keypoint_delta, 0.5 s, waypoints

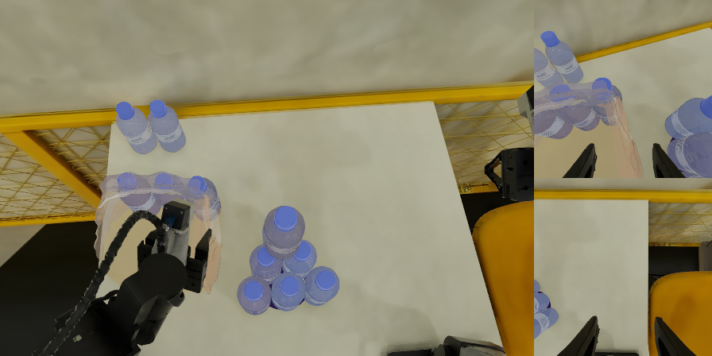R 351 515 232, -3 89 46, 100 0 8, 51. L -123 627 169, 23 54 81, 96 2 -28, 51. Camera 821, 0 92 39, 100 0 0

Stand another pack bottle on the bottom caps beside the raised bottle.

R500500500496500500505500500 L495524521489483520477484508
